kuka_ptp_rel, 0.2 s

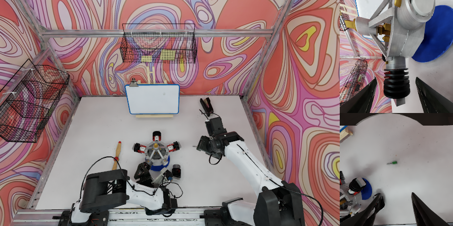R joints 14 72 52 -48 0 38, 270 -235 127, 36 10 -93, -35 -91 -23, 61. L joints -84 120 64 -70 -71 -50, 188 62 81, 92 29 -26, -18 -27 -95, 75. Camera -124 -58 881, 64 0 -77, -1 -100 0

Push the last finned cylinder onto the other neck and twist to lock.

R: GRIP(61.9)
L: PTP_REL {A1 -1.46, A2 1.46, A3 2.17, A4 -4.43, A5 0.88, A6 -3.91}
L: GRIP(75.4)
